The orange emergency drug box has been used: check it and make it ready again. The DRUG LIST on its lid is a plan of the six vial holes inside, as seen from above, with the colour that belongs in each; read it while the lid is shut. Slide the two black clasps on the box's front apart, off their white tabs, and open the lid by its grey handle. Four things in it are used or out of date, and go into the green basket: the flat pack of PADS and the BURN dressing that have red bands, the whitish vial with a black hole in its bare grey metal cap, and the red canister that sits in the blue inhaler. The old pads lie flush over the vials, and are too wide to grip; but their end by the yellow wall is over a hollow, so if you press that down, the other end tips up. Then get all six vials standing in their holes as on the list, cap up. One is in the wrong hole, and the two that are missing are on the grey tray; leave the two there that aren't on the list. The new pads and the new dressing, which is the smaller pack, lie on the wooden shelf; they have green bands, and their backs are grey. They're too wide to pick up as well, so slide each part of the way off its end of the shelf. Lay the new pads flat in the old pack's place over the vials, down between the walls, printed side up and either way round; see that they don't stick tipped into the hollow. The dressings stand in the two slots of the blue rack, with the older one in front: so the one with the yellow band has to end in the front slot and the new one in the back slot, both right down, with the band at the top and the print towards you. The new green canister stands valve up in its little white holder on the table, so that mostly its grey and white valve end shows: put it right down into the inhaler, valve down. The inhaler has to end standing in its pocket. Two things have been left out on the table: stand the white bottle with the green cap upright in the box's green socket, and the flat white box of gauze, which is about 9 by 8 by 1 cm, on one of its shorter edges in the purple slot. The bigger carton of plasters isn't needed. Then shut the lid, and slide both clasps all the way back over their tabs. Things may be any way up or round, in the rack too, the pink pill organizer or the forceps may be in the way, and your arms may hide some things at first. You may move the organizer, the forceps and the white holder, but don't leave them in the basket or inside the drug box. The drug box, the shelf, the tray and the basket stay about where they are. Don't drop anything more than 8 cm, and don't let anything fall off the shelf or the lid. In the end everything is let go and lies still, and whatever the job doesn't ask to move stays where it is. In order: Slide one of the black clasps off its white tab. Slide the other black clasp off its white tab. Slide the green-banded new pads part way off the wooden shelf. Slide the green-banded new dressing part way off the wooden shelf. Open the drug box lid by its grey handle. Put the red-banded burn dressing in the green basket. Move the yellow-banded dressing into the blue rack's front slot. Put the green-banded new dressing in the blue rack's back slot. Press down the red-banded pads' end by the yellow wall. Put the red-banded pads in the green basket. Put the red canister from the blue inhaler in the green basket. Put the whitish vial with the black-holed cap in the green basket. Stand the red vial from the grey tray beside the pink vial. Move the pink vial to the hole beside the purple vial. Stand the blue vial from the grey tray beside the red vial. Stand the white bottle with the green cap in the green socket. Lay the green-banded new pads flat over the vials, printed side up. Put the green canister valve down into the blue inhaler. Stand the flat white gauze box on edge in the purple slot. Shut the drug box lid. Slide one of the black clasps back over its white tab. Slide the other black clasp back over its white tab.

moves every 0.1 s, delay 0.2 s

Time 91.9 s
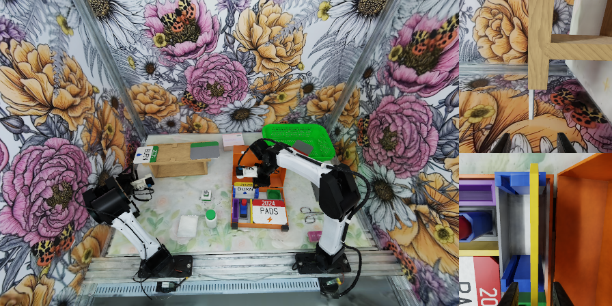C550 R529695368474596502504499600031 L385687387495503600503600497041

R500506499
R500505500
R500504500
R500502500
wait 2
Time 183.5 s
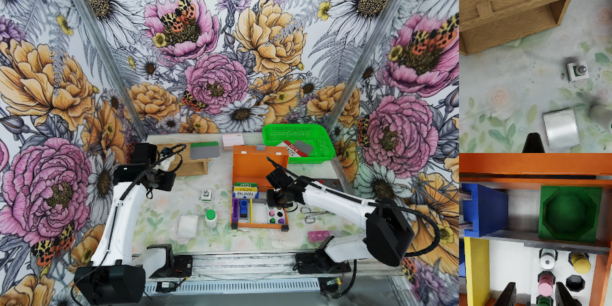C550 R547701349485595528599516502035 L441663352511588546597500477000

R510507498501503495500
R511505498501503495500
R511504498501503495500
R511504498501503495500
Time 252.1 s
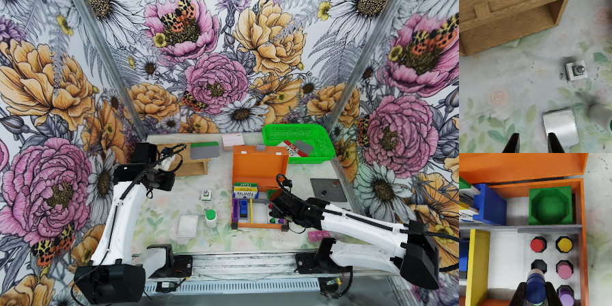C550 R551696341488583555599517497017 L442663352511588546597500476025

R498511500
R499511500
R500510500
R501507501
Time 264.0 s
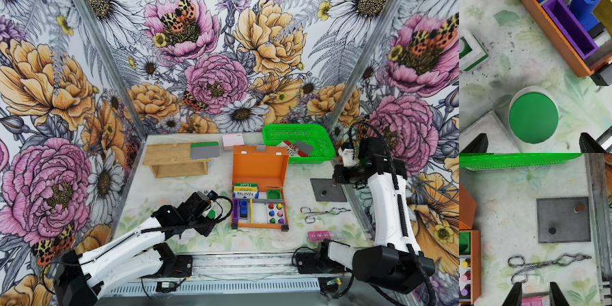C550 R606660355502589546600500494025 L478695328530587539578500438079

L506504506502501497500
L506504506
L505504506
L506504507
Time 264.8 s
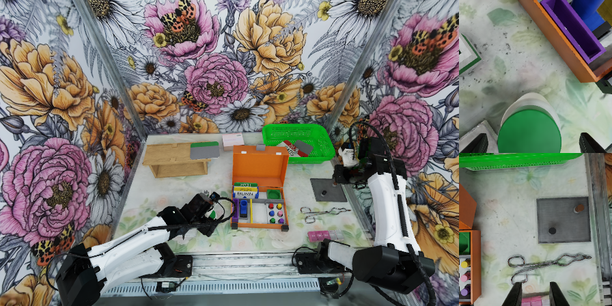C550 R606660355502589546600500494025 L480700330531586539578500438079

L505504507
L505504507
L505504507
L504505506
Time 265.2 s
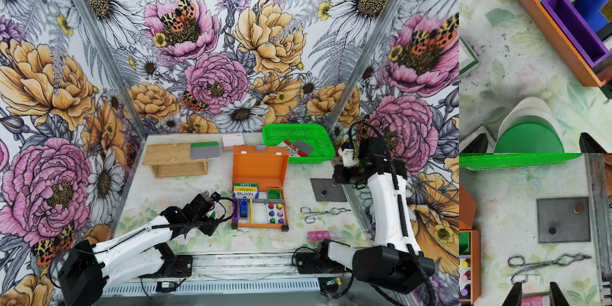C550 R606660355502589546600500494025 L481702331531586539578500438079

L503506505500501499500
L502506504
L502504504
L502501503
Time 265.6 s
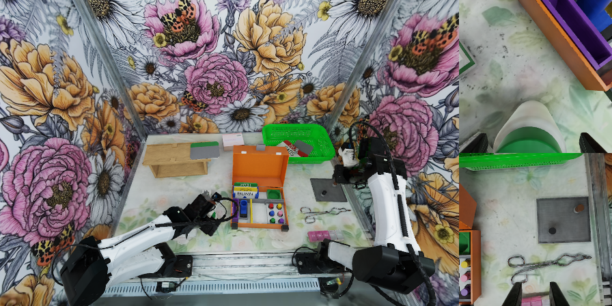C550 R606660355502589546600500494025 L481705332531587539578500438079

L502499503
L502498503
L501499503
L501499503
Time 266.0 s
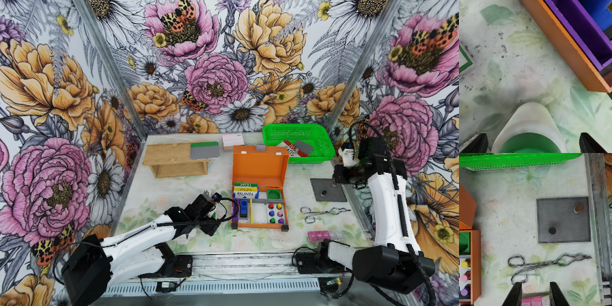C550 R606660355502589546600500494025 L481705332532587539578499438079

L501499502
hold
hold
hold
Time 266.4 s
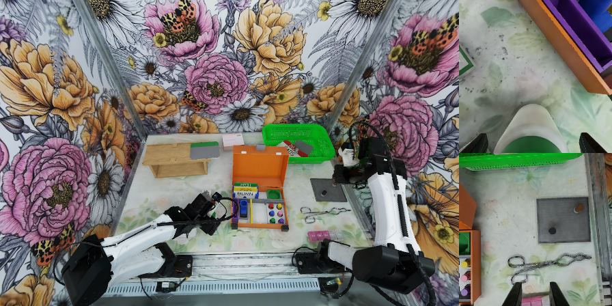C550 R606660355502588547600500494025 L482705332532586539578499437079

hold
L500499500500499501460
L500499500500499501460
L500499500500499501460
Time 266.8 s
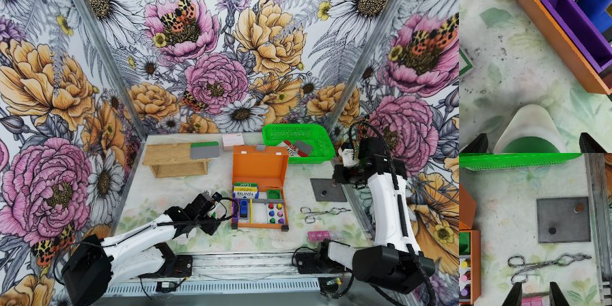C550 R606660355502589546600500494025 L482705332532586539578499437062

L500499500500500500460
L500499500500500500460
L500499500500500500460
hold
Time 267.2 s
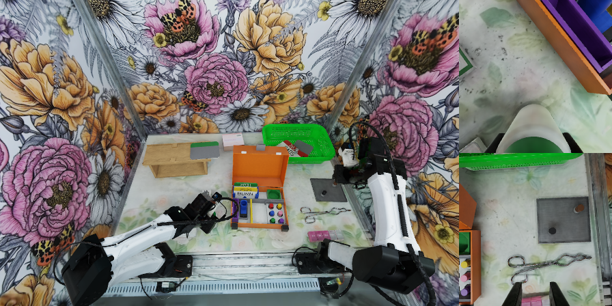C550 R606660355502589546600500494025 L482705333532586539578499437049

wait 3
L497488498499499502490
L495478496498499503490
L500465497499497502490
L505458497500495501490
L519456494501493501490
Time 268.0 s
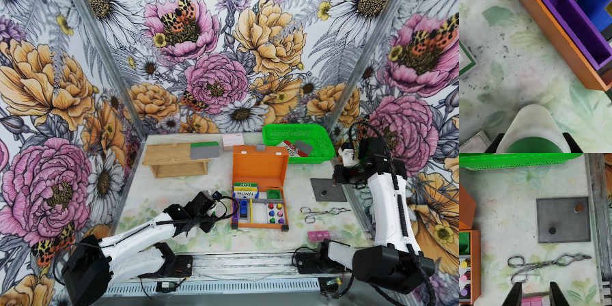C550 R606660355502589546600500494025 L481700332531587538578500437049

L530456492501492501490
L541459494501492500490
L544462499501491499490
L541470506501490499490
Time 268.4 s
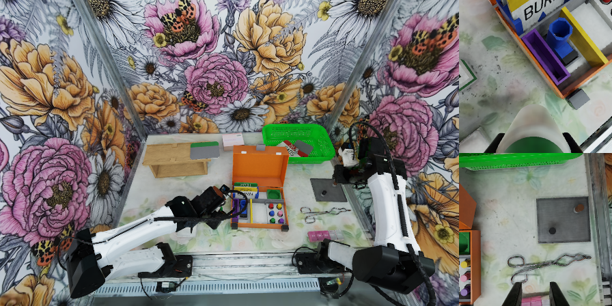C550 R606660355502589546600500494025 L494684329532587538578499437049

L537476509502491499490
L533481510502492499490
L521488508502494500490
L524489511502495499490
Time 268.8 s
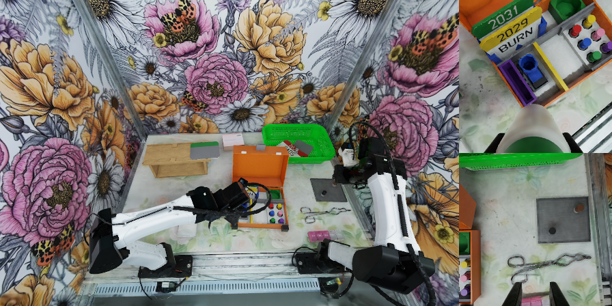C550 R606660355502589546600500494025 L508676331531586540581498441049

L528491514502496499490
L537491517503497499490
L528493513503498499490
L527495515503498499490
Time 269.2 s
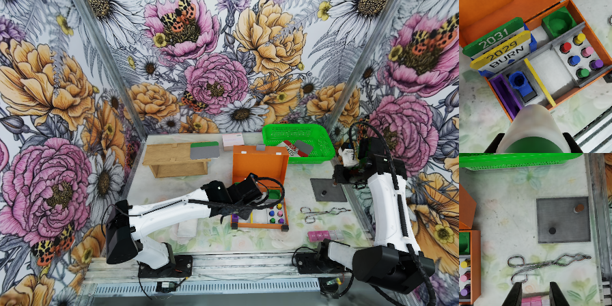C550 R606660355502589546600500494025 L518673335530586541583498444049

L529496518503498498490
L537497523503498498490
L539503527503498498490
L539505529503498497490
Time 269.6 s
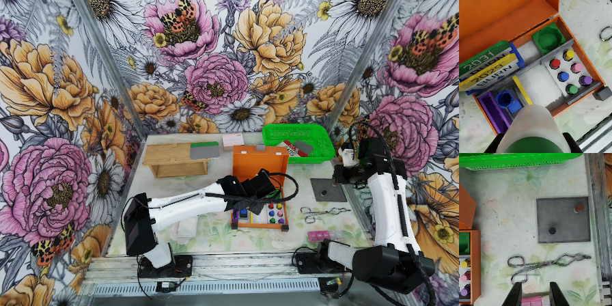C550 R606660355502589546600500494025 L528673339530586541583498444049

L536506531503498497490
L534508534503498497490
L534509535503499497490
L534511534503500497490
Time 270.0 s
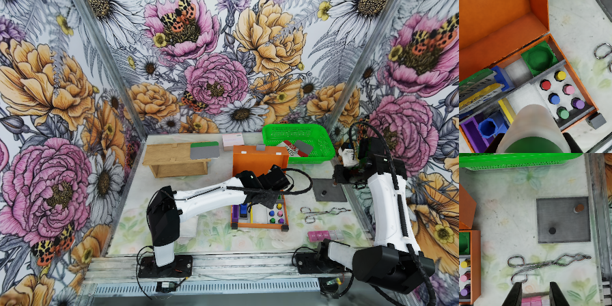C550 R606660355502589546600500494025 L539676346530586542584498445049

L532513532503501497490
L528513529503501497490
L523511526503501497490
L520508523502501497490
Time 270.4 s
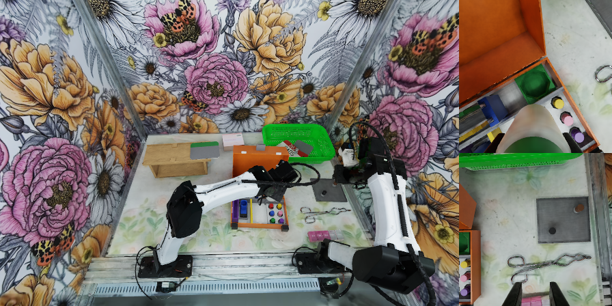C550 R606660355502589546600500494025 L548682355530585543584498446049

L516504519502501497490
L512505515502501497490
L508507511502501498490
L507509509
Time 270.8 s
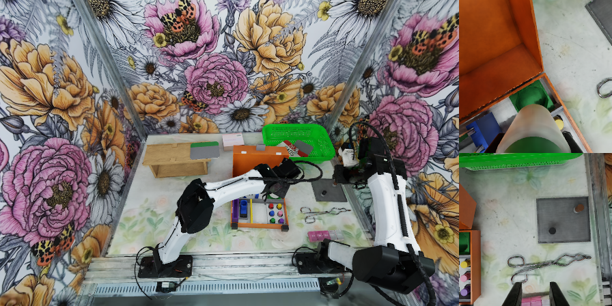C550 R606660355502589546600500494025 L552685360531585543584497446049

L506512509
L505513509
L504514509
L503516508
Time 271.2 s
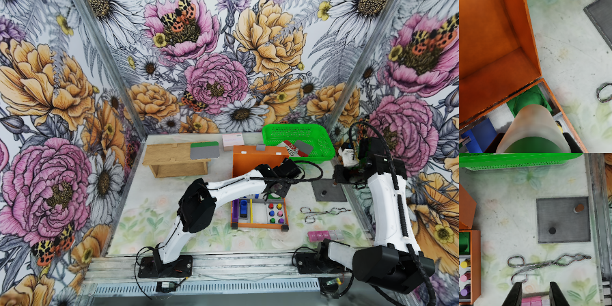C550 R606660355502589546600500494025 L554686361532584544584497445049

L502515507
L501513506
L500511506
L500509505
